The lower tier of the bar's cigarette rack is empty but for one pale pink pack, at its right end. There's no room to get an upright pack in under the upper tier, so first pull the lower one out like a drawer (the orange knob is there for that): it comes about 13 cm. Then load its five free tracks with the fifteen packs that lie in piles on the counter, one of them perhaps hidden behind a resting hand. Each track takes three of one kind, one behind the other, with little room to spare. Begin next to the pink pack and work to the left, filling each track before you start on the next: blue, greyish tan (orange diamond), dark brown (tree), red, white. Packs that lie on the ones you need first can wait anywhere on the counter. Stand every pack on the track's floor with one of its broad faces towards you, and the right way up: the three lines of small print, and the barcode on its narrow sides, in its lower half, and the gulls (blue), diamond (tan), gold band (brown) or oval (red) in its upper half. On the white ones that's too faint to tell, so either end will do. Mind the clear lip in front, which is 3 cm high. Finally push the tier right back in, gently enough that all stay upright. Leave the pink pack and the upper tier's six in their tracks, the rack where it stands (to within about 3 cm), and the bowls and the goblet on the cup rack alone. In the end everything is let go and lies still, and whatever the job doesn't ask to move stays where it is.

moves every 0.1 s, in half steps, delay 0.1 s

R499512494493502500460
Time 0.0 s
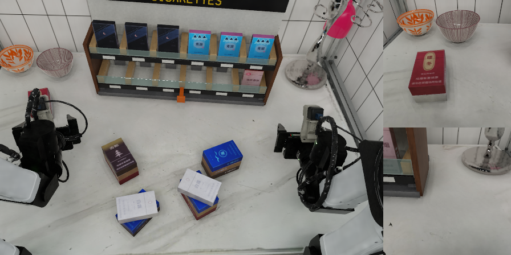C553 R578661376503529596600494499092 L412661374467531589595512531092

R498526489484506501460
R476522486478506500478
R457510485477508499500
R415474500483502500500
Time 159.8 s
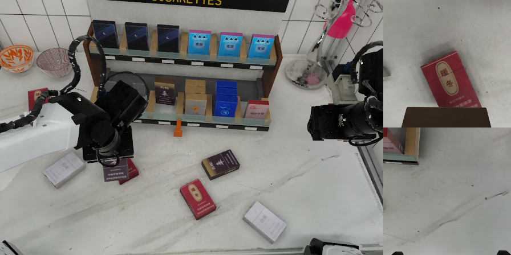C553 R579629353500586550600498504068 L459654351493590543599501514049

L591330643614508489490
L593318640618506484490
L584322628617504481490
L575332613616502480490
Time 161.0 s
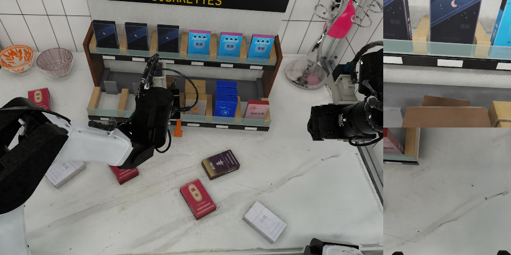C553 R579629353500586550600498504068 L484645392505522598600496496049

L506464519513500495490
L506458516515500493490
L504458515513500492490
L505460513513500492490
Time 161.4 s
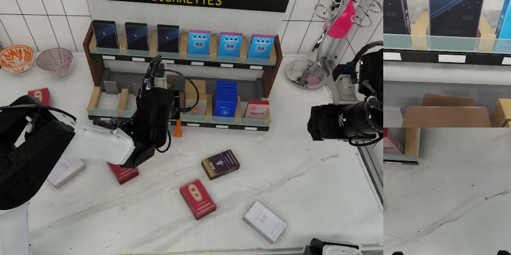C553 R579629353500586550600498504068 L484647394504522597600498496049

L505458513513500492490
L505458513513500492490
L504462512512500494490
L502472508511500495490
L501484503507502497490
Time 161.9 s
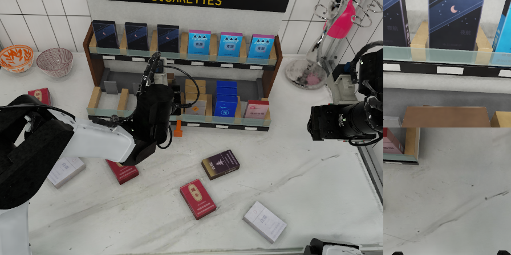C553 R579629353500586550600498504068 L484643395505519598600496496050

L502492501
hold
hold
L498504499
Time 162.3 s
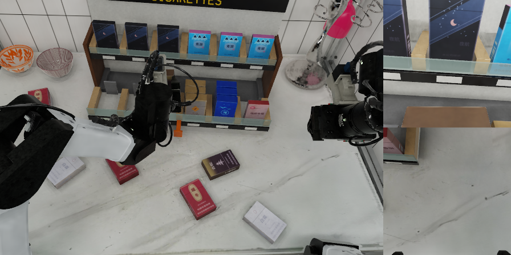C553 R579629353500586550600498504068 L484641396505516599600495496050

L498504499
L498504499
L498504499
L498504499
L498504499
L498504499
L498504499
L498504499
L498504499
L498504499
L498504499
L498504499
L499506497
L498506499
L500516500496498502490
L502526501495500504490
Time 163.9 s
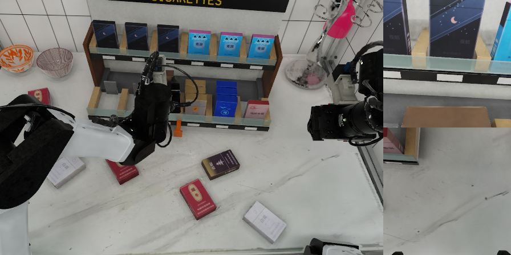C553 R579629353500586550600498504068 L484642396505516599600495496050

L503540502494500505490
L505550503491500506490
L505554503490500508490
L505550503491500506490
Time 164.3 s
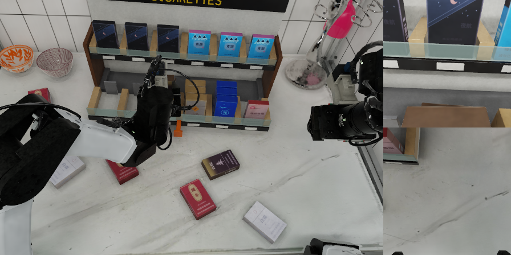C553 R579629353500586550600498504068 L484647396505520598600498496050

L507544505491500506490
L507542507494500505490
L508530510
L508518510
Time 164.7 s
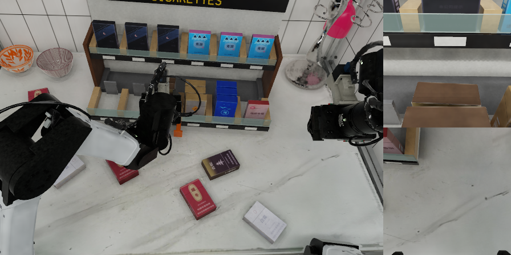C553 R579629353500586550600498504068 L484654396504524597600501496050

L508500510
L509502508
L507500507
L507500507
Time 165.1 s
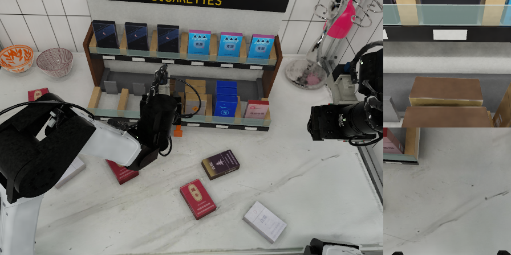C553 R579629353500586550600498504068 L485656396504524597600502496050

L507502507
L507502507
L505502506
L503502502
hold
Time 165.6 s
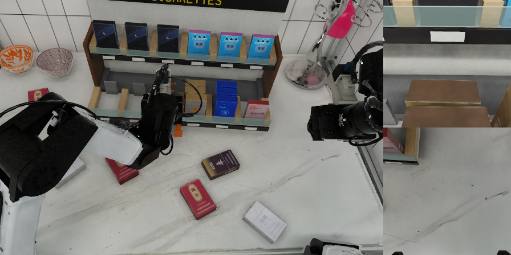C553 R579629353500586550600498504068 L485656397504524597600501496050

hold
R494502498497494501516 L502500501497500501523
R488506496496486499516 L500500500497500501523
R473512493489470498510 L500500500497500501516
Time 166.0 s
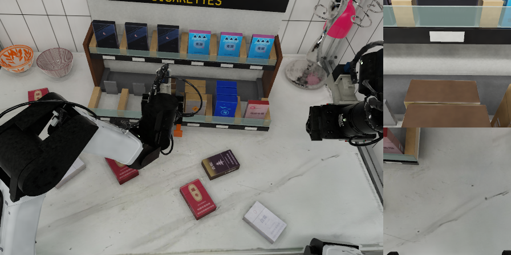C553 R579629353500586550600498504078 L485656397504524597600502496063

R460520492482456498500
R442528492476440496500 L500494500
R434528493473428493500 L500488500501500498500
R427528493472422491500 L497478498
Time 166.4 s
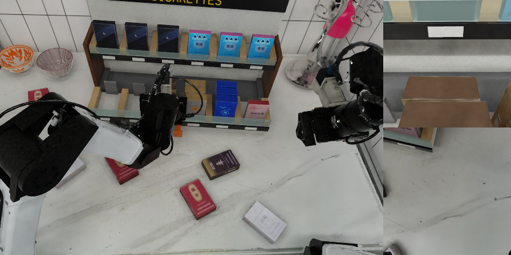C553 R574632353493591542597497524084 L485657397504526597600503495071

R424528494472418488500 L493470493499498497500
R425530492473418483500 L481448478490498500500
R428530492474418482500 L471424465481496499500
R432530489474418477500 L452392443471498500500
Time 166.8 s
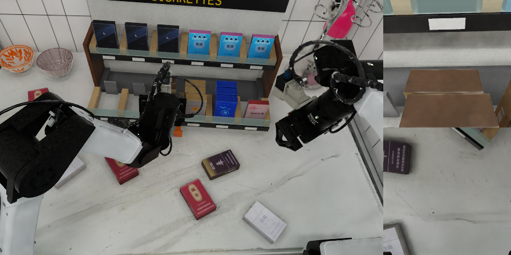C553 R562637356486596524579497561084 L484656395503530595600505495071

R436530490477418474500 L436386427464502499500
R440530492480418469500 L416402418456508501500
R442532492481420468500 L399426411449512504500
R444532493485420465500 L379466404442514506500
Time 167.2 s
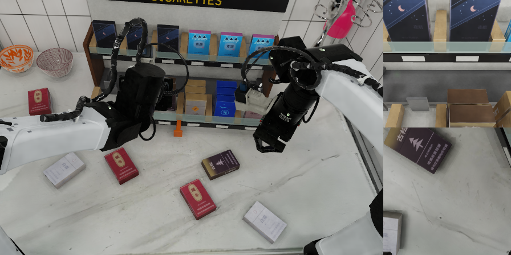C553 R548642358490599509547497588084 L475634387505542591600501494071

R446532497486420464500 L369494398438516508500
R446530497490418462500 L364514391438514508500
R447530500493418461500 L363518389438512508500
R443534502499420463500 L371516384444510507500
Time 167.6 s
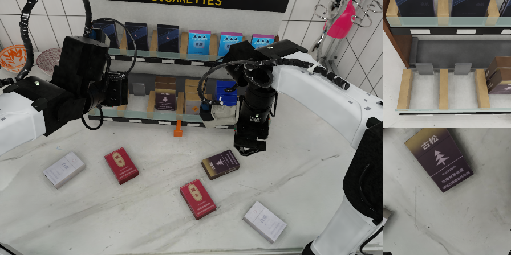C553 R535647359503600504507496600084 L451628375505563577600500493071

R441536505503424463500 L378512384449508506500
R447542502504434469500 L385516382455508505500
R453548501504446473500 L388520384458506505500
R477546499499464480500 L398524394466502503500
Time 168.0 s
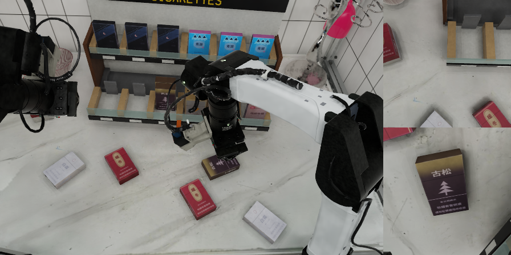C553 R522653359515598509469495595084 L427628361501580560600501497071

R493544493495476482500 L411524404472500502500
R507534490495486487500 L436520427481498499500
R512524486494492488500 L455520445486498500500
R512518486494494488500 L485518463491504499500
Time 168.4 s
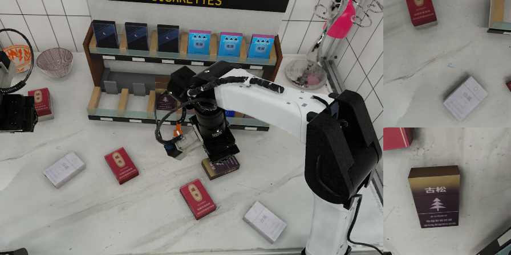C553 R519658359517598513459495591084 L410630349496587550600502505071

R511514488492496490500 L501514474494506498500
R510514485492496490500 L508510481497506501500
R510514485492496490500 L509506484
R510512485492496490500 L507506486
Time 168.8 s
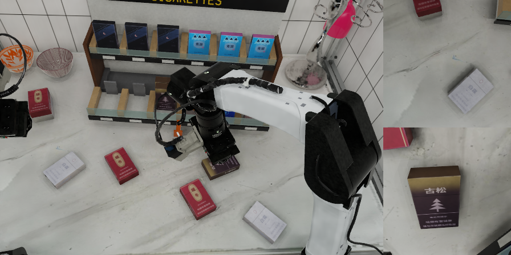C553 R519658359518597513458496591084 L409631347496588547600502505071

R511510488493498493500 L506506485
R511506491495498494500 L505504489
R507502493 L503504492
R505500496 L502502497
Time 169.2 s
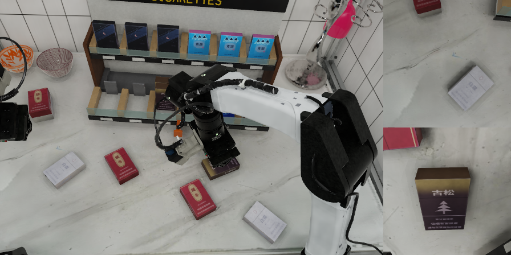C553 R520660358521597511456499590084 L409631345496588548600502504071

hold
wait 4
R494504505502502504500
R488508511505502506500
R483528515509502508500
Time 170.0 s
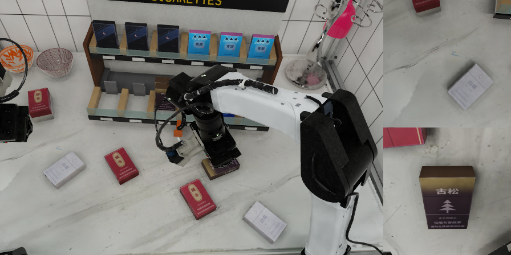C553 R520660358522597510456501590084 L409631345496588547600502504071

R476544517510502510500
R480566511507502507500
R480578508505502506500
R486576503504502505500
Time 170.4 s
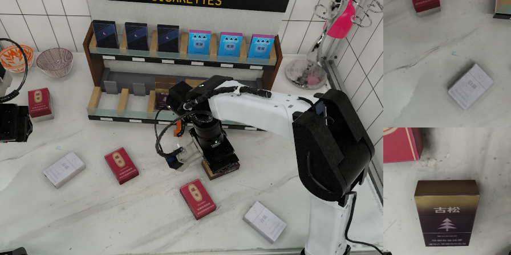C553 R520668357522597511456500590084 L409631345496588547600502504071

R489566502502502504500
R488542506504502505500
R487524508504502505500
R487512508505502506500
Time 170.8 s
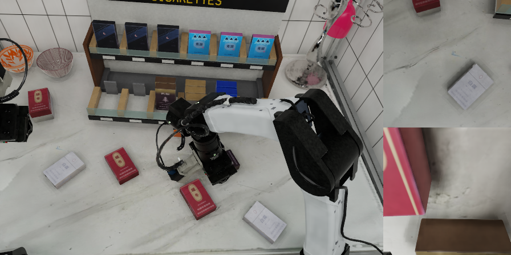C553 R521678356524597509455503589084 L409631345496588547600502504071

R490506508504502505500
R491504506504502505500
R490500508504502505500
R491500506
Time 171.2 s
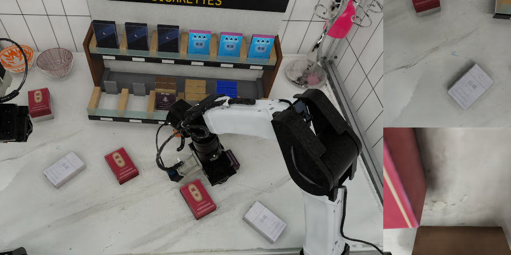C553 R521679356523597509455502589084 L409631345496588547600502504071

R491500506
R492500504
R493500503
R496500502
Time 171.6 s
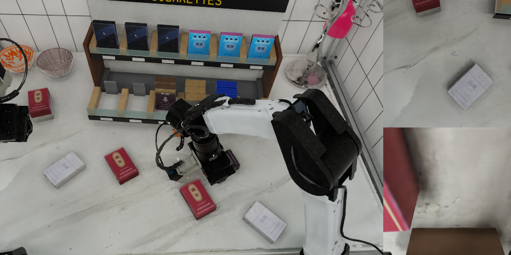C553 R520679357522597510455500590084 L409631345496588547600502504071

hold
hold
hold
R500500500500500500460
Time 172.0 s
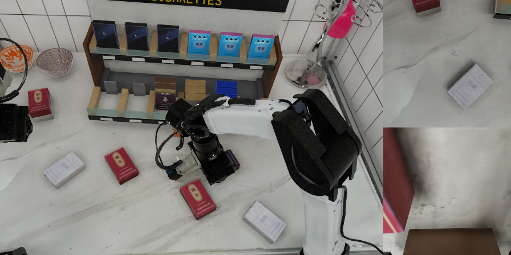C553 R520679357522597511456500590084 L409631345496588547600502504071

R500500500500500500460
R500500500500500500475
R500500500500500500490
R500500500500500500491
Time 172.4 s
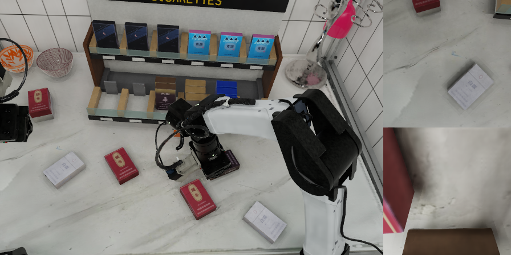C553 R520679357522597511456500590051 L409631345496588547600502504071

R500500500500500500492
R500500500500500500492
R503496495497500498490
R507492490495502497490
R503476485492508502490
R498462482488516506490
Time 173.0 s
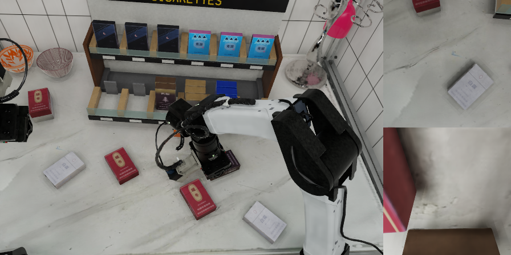C553 R520679356522597510456501590050 L409631345496588547600502504071

R476440493487532523490
R456424504488546538490
R444418517491558552490
R443416526492568560490
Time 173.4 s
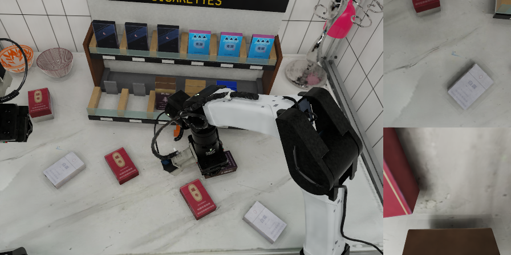C553 R516674356514599503469502595050 L409631345496588547600502504071

R440414534498574567490
R433410541503576570490
R428404552511578573490
R429400560517578575490
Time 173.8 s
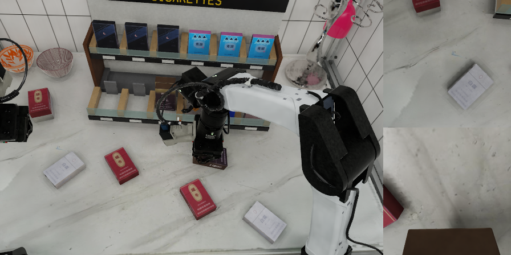C553 R513666360491600500500500600049 L409631345496588547600502504071

R435398562521580575490
R439396567525580576490
R442388570532582573490
R446380575538582575490
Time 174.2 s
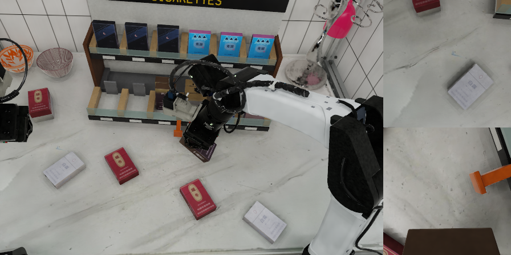C553 R506656366464591519543498590049 L409631345496588547600502504071

R453376575545586572490
R458372571552586570490
R465370568556586567490
R473366567559588565490
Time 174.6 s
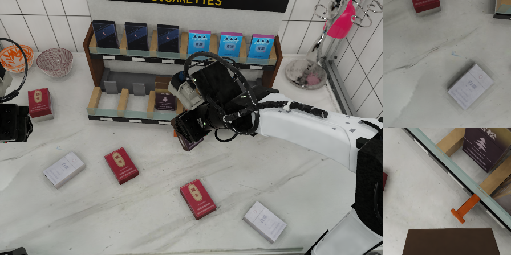C553 R502647370455576548574501568049 L409631345496588547600502504071

R482364565563588563490
R488364563566588560490
R494366561571586556490
R498374562570586553490
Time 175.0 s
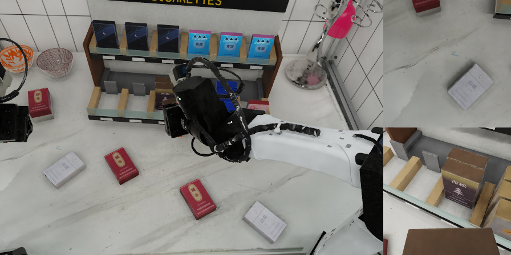C553 R496637373465552578592504538049 L409631345496588547600502504071

R495404564565578543490
R491418562562572538490
R486438566552556531490
R487458564542544524490
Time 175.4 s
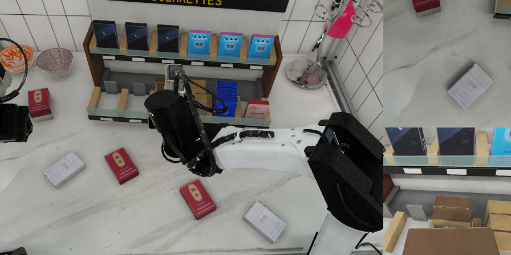C553 R492635380488527596599507510049 L409631345496588547600502504071

R499482558529530515490
R505500552517520507490
R512496540511514505490
R513486533509512504490
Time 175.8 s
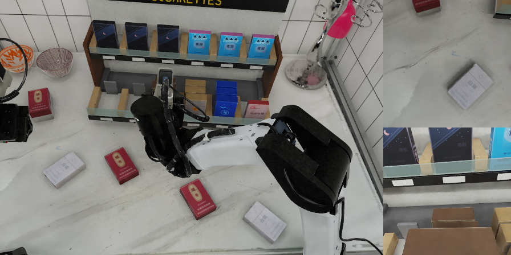C553 R489641386499520598600506500049 L409631345496588547600502504071

R510470524510510507490
R505464518510508510490
R504462515510506510490
R504464515510506510490
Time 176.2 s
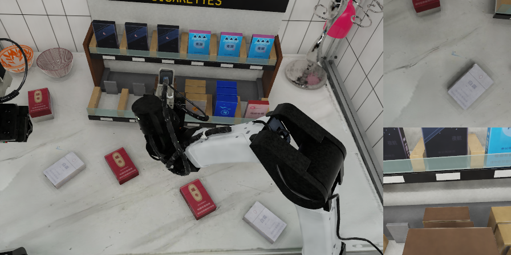C553 R490643388501520598600504498049 L409631345496588547600502504071

R504464515510506510490
R504464515510506510490
R504468512510506510490
R502476508507504507490
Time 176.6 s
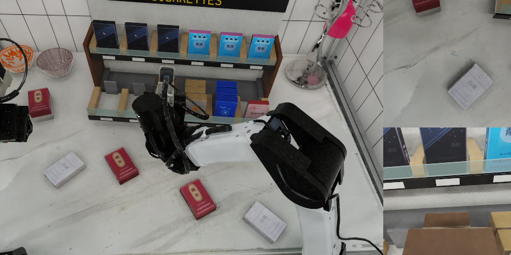C553 R490641389502518598600506497049 L409631345496588547600502504071

R502488504504502505490
R502496501
hold
hold
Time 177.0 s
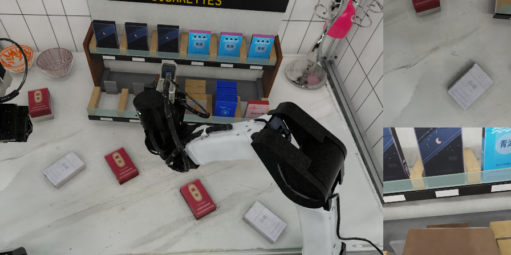C553 R490638389503515599599509495049 L409631345496588547600502504071

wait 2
R498504499
R498506499498500499490
R497518501496500495490
R497532501496500492490
R494546501492500490490
R494554501492500490490
R494554501492500490490
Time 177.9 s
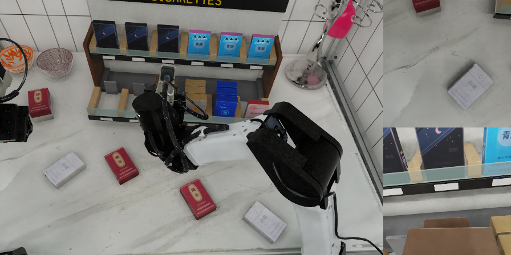C553 R490642390503517598600507495049 L409631345496588547600502504071

R497552501494500488490
R498548503494500488490
R498546506495500489490
R500536507496500492490
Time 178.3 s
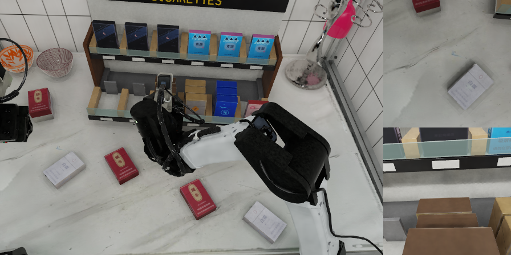C553 R490649390504520598600501495049 L409631345496588547600502504071

R501526506
R499510504
R498504503
R496504502
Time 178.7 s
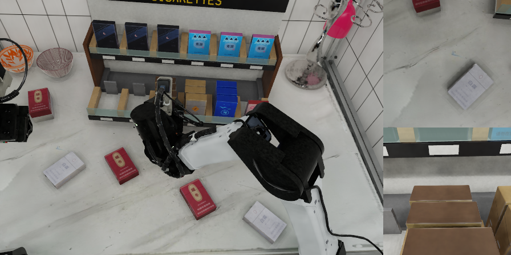C553 R490653390505522598600499495050 L409631345496588547600502504071

R496504502
R496504502
R496504502
R497504501
R499504502
hold
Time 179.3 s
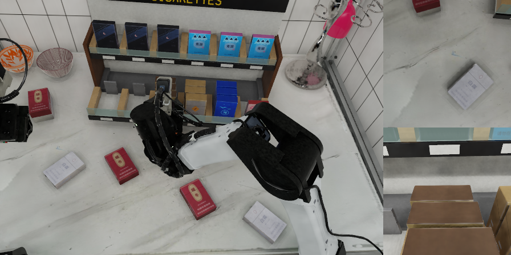C553 R490653391505521598600498495050 L409631345496588547600502504071

hold
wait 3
R498500499500498500525
R498500499500500500525
R498502499500500500517
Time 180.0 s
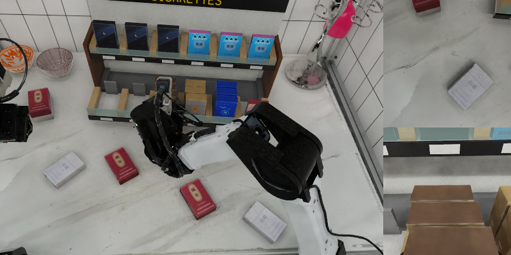C553 R490653391505521598600498495056 L409631345496588547600502504071

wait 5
R503498499
R503494499
R505484496496500502500
R507474490493498503500
R511462481479496502500
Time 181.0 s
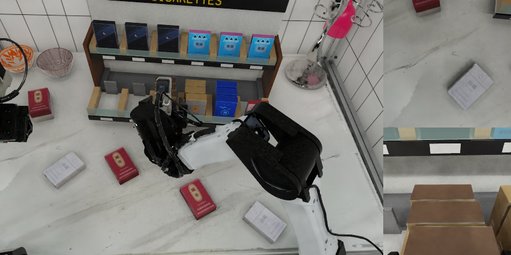C553 R490654391505522597600498495073 L409631345496588547600502504071

R515442471467494502500
R516422455451492505500
R516422441436488505500
R526446421423484498500
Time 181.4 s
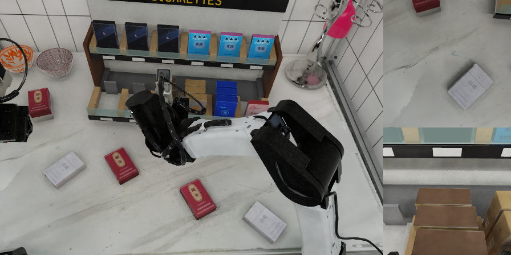C553 R490646388501536593600499499073 L409631345496588547600502504071

R537474401412480490500
R551506380406474484500
R561518365404472480500
R571526352405470479500
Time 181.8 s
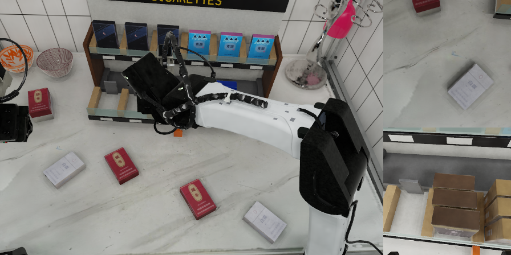C553 R490636380492566575600501510073 L409631345496588547600502504071

R570522346407470480500
R567522347410468479500
R564522347412466476500
R561526355413464474500
